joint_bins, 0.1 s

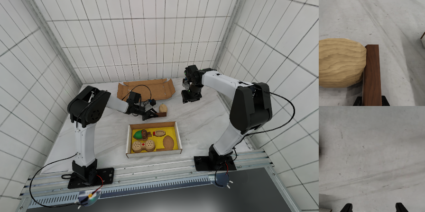R joints 18 92 74 -56 1 4, 341 -233 122, 28 4 -96, 14 -99 -1, 46. L joints -30 121 63 9 50 40, 330 -35 26, -1 -87 -49, -100 1 1, 17. Camera -164 -1 675, 66 -7 -75, -11 -99 0

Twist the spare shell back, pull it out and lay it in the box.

128 128 128 128 128 128 125 128 128 129 127 129 128 6
